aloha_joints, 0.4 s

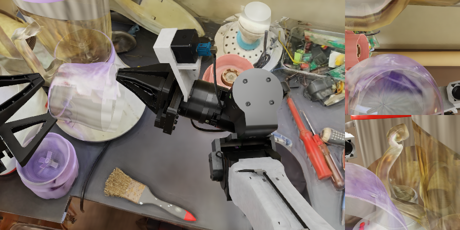R joints 13 101 54 60 -68 17, 373 103 269, 16 98 9, 98 -15 -10, 5. L joints 43 75 62 -44 80 -30, 303 197 291, 75 -65 -14, 6 -15 99, 94. Camera 123 -1 666, 45 6 -89, 14 -99 0
[0.755, 1.303, 1.085, -0.762, 1.401, -0.528, 0.99, 0.219, 1.771, 0.943, 1.052, -1.179, 0.304, 0.05]

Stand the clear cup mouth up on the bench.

[0.836, 1.311, 1.174, -1.101, 1.384, -0.277, 1.00, 0.130, 1.749, 1.186, 0.155, -1.275, -0.383, 0.00]
